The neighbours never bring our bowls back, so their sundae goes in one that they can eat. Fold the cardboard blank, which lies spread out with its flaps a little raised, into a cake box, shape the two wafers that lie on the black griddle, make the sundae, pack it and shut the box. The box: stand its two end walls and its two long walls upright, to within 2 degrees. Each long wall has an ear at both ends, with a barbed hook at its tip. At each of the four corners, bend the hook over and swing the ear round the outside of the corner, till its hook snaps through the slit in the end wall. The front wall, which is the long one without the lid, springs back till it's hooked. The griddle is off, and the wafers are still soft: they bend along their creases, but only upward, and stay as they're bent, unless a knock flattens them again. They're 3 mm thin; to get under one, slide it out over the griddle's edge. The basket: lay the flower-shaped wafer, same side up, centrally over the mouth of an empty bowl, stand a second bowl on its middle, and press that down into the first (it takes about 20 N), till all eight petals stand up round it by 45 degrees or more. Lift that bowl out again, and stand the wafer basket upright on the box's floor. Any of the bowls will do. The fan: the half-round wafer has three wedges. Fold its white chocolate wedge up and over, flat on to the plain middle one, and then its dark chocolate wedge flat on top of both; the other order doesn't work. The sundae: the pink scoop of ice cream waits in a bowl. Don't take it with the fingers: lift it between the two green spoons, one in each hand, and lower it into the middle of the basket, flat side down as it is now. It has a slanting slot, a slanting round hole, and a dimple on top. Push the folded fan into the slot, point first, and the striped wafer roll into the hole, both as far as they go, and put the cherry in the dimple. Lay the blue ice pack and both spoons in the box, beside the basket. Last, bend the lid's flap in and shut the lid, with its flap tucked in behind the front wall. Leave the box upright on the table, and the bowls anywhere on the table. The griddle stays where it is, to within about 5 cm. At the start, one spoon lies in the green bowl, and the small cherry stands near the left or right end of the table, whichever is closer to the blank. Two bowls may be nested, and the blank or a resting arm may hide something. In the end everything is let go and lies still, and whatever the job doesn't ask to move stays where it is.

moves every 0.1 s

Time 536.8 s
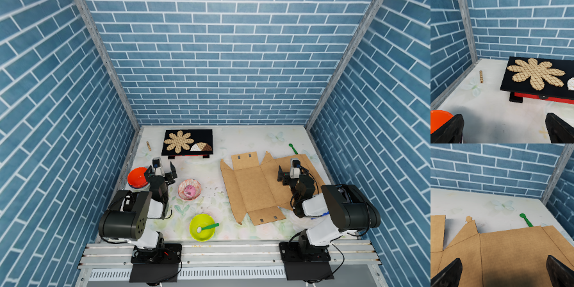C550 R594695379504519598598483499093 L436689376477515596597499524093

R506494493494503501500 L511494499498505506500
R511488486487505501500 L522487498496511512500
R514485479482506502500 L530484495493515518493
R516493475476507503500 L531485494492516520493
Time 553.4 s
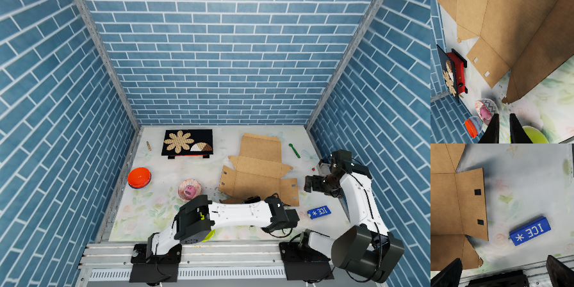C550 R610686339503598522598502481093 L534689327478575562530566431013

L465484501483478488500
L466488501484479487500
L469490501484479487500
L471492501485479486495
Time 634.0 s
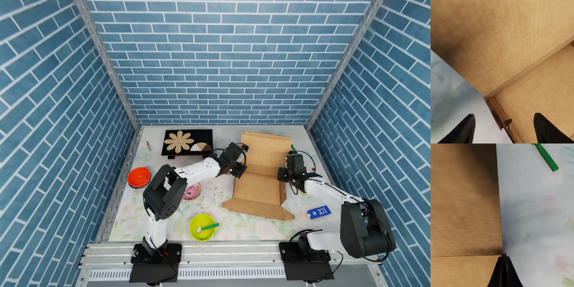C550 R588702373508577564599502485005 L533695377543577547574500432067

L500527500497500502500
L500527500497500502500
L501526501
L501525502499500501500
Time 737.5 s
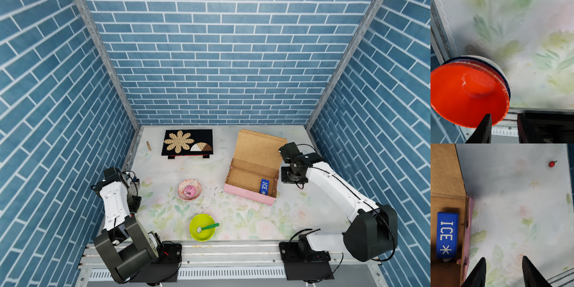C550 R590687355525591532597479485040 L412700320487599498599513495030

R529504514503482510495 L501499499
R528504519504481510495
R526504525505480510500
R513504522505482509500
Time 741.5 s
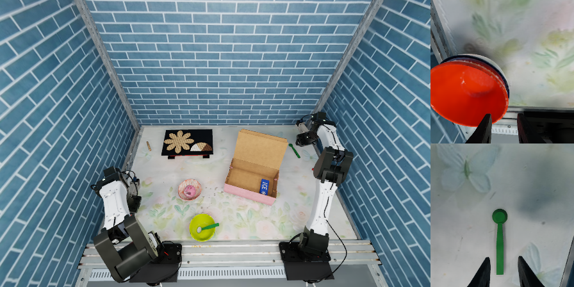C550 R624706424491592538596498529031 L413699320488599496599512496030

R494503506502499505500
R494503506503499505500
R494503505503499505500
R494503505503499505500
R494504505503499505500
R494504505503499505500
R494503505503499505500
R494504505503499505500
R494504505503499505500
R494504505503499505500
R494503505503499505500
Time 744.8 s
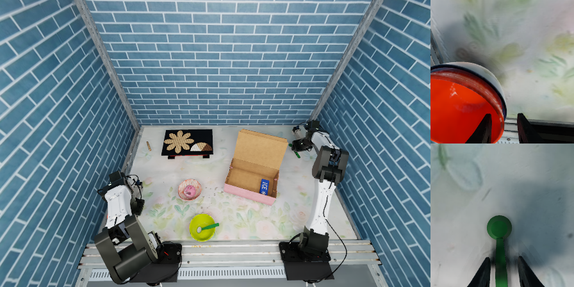C550 R624721426491591540597499525031 L413707320485599498599514495030

R494514500500500504500 L500497503502500501500
R494514499500500504469 L500497503502500501471
R494514498499500504469 L499497502502500501471
R495514497499500504488 L499498501502500501488
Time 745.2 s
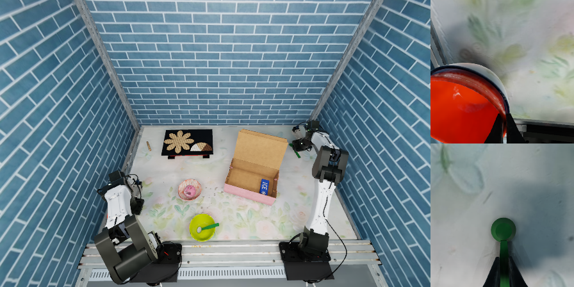C550 R623721427490591541597499525010 L412706321484599499599516495005

R496514497498500504490 L501499500
R496514497498500504490
R496514497498500504490
R496514497499500504490
R496514497498500504490
R497510498499499503490
R497507500
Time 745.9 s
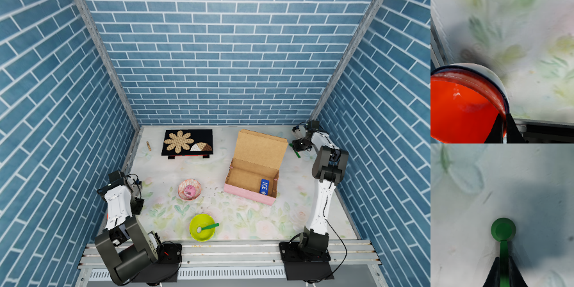C550 R623721427490591541597499525010 L412706321484599500599516496005

R497491501501499502490 L500491499
R497474502502500502490 L498482497500499500497
R497465502502500502490 L498473498
R497456503503500502490 L497468500
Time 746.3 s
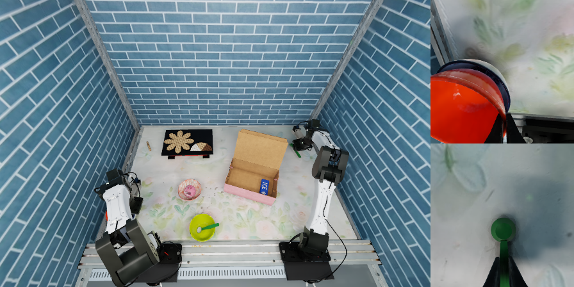C550 R623719426490591539597500525010 L412701321484599501599516496005

R496459489504500502490 L499471498
R493466473504499503490 L500477496
R491469460504499503490 L501480495
R494465477508499502490 L501486496
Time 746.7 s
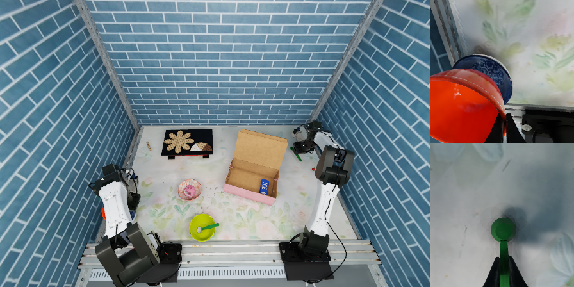C550 R620716415488593534597504525010 L412693321484599501599516496005

R497460485511499501490 L500485497
R498460484512499501490 L499484498498500499497
R496463471510499502490 L499481499
R497466481509499502490 L498486499
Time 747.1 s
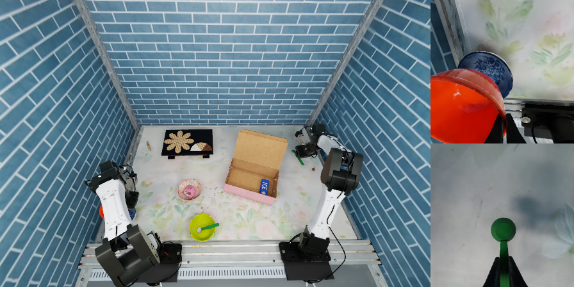C550 R618711405488593535597503525010 L412688321484599501599517496005

R496464483511498501490 L502489511498505499497
R494466480510498501490 L505490522497510498497
R490468467508498502490 L507487535497513499497
R491465466508498502490 L507492540499514500497
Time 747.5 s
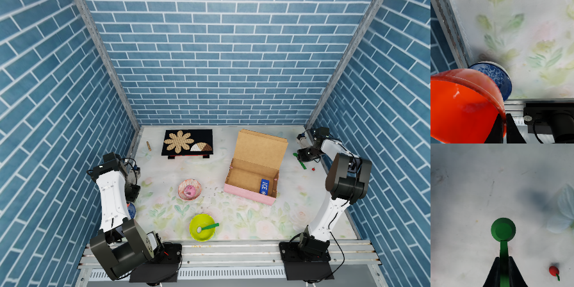C550 R616706397488592537597503525010 L414685326485599501598515488005

R491464467509498502490 L506498539500514500497
R490467466508498502490 L505503539500513500497
R492475475507498502490 L501503531501510500497
R491476474506498502490 L502507534502510500497
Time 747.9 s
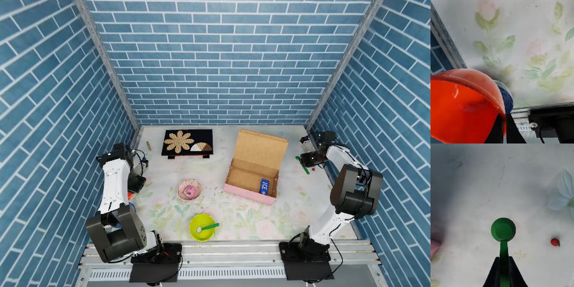C550 R614699385488591540597502526010 L416685337486599501595514473005

R490476470506498503490 L503512536503511500497
R488475462505498503490 L505516542502514500497
R487471459506498503490 L505524541502514500497
R487471460506498503490 L505528538502513500497
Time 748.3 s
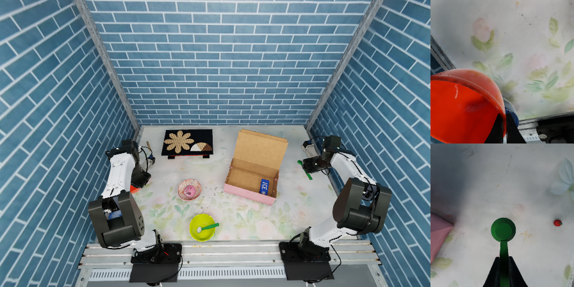C550 R611693373488590542597501526011 L419691347487599502591513461005

R486475459505498503490 L504532534501513500497
R486477459504498503490 L503530531501511501497
R485480461503498503490 L502526527502509501497
R486482465503498503490 L500519523503507502497
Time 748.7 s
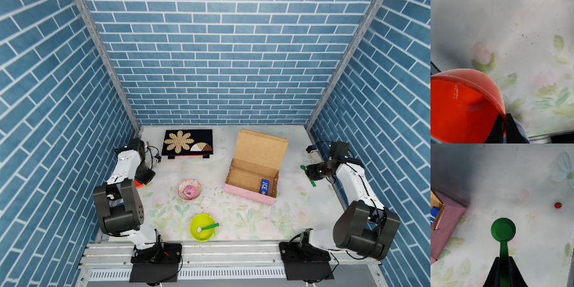C550 R609687361488589544597500526011 L420698355487599505586514452005

R488486471503498503490 L499515520503505502497
R490489476503498503490 L499512513502503501497
R491490481502498503490 L499511508
R491490484503498503490 L499508504
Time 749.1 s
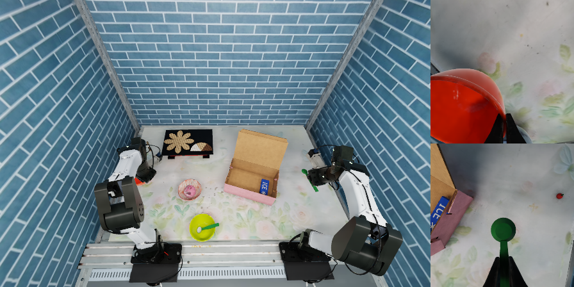C550 R607684355488589544597500526011 L420699358486599509585516450005

R492490487503498503490 L500508502
R492490489503498503490 L500509501
R493491490503498502490 L500509501
R493491490503498502490 L500508501
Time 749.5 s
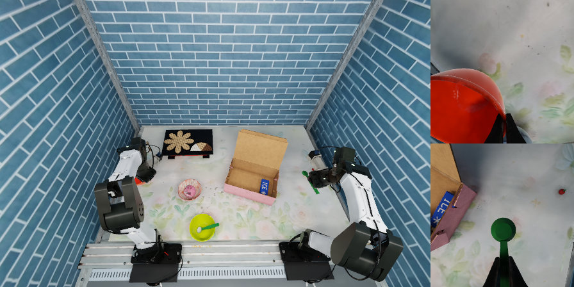C550 R606682351488589543596501526011 L420699359486599509585516450005

R493490491504498502490 L500508501
R494491493504498502490 L500508501
R495492496504498502490 L500508501
R496494498504498502490 L500508501
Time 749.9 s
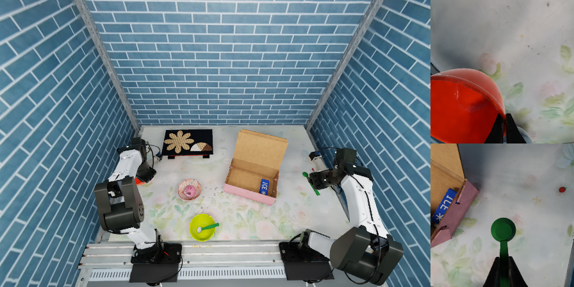C550 R606681349488590543596501527011 L420699359486599509585516450005

R496494499505498502490 L500508501
R496493500505499502490 L500507501
R496493500505499502490 L500505501
R495494500505499502490 L500502501
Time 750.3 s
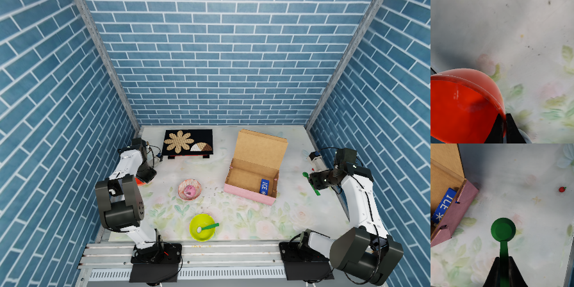C550 R606681349488589543596500527011 L420701359486599508585516449005

R495494500504499502490
R495494500504499502490
R496494500504499502490
R496494500504499502490
R496494500504499502490
R496494500504499502490
R496494501505499502490
R496494501505499502490
R496494501505499502490
R496494501505499502490
R496494501505499502490
R496495501504499502490
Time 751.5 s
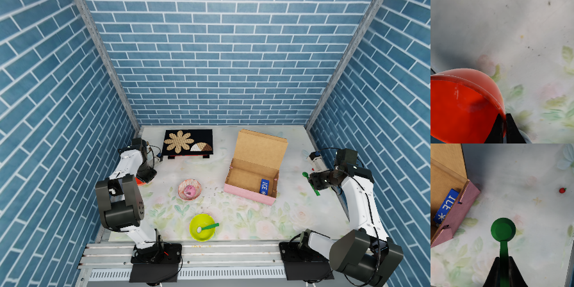C550 R605681349487589544596501527011 L420701359486599508585516449005

R498497502503499502490
R499499502
hold
hold
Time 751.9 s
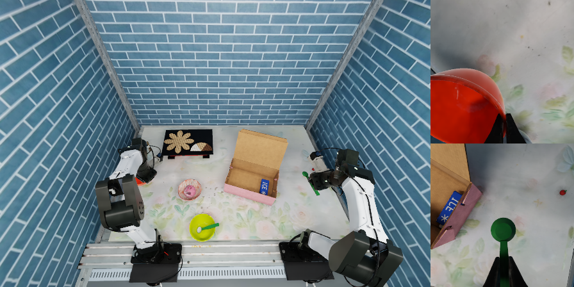C550 R605680349485588546596502528011 L420701359486599508585516449005

hold
hold
hold
hold
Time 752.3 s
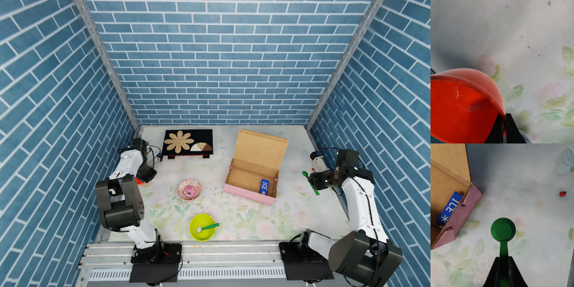C550 R604680349485587546596501528011 L420701359486599508585516449005

hold
hold
L498510498498500499497
L496519497497499497497
L496523497497499497497
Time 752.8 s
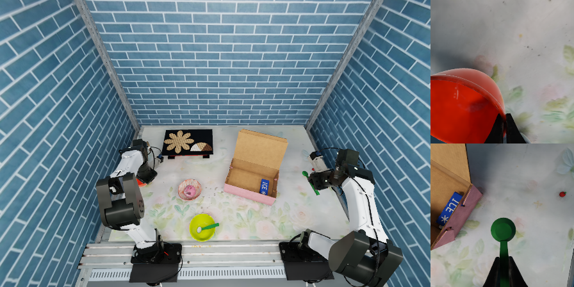C550 R605680349485587547596501528011 L420705358487599505584514448005

L498520499498499497497
L498514502
L498512503502499498497
L498508503502499499497
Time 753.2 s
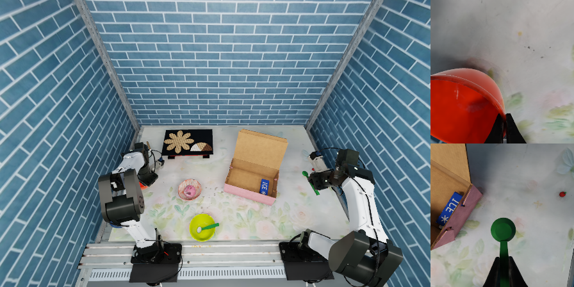C550 R605680349485587547596501528011 L419710358488599503584512448005

L499504502
L499503501501498498527
L499503499501498498527
L499503499500499498519
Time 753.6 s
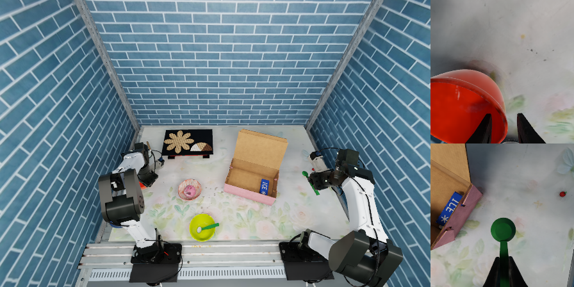C550 R605680349485587546596502528011 L419710359487599505584513448030

L500502498
L500501498
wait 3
L502501499
L504500500500500498500
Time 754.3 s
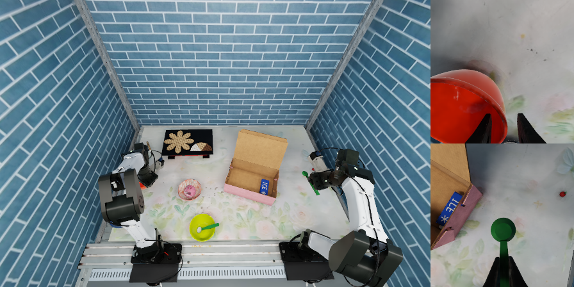C550 R605680349485587546596502528011 L419710359488599505584513448030

L504481502502500499500
L504463503504499500500
L505451503504499500500
L506444501505499500500
